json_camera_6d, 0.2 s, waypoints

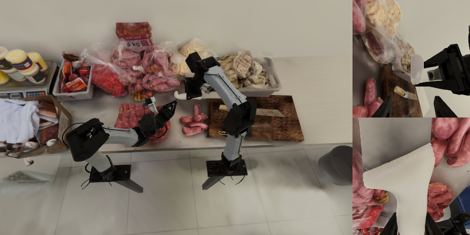R 60 -115 872, -29 38 88, 17 92 -34, 35. L -17 -64 849, 59 -71 38, 31 -24 -92, 53. Camera 915, -1 -49 -87
{"right": {"position": [0.060, -0.115, 0.872], "rotation": [0.941, -0.046, 0.337, 0.169, 0.924, -0.344], "gripper": 0.035}, "left": {"position": [-0.017, -0.064, 0.849], "rotation": [-0.743, -0.665, -0.082, 0.314, -0.237, -0.919], "gripper": 0.053}}

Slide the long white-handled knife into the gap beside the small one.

{"right": {"position": [0.060, -0.115, 0.872], "rotation": [0.940, -0.047, 0.339, 0.170, 0.924, -0.342], "gripper": 0.000}, "left": {"position": [-0.017, -0.066, 0.843], "rotation": [-0.750, -0.657, -0.080, 0.300, -0.229, -0.926], "gripper": 0.054}}
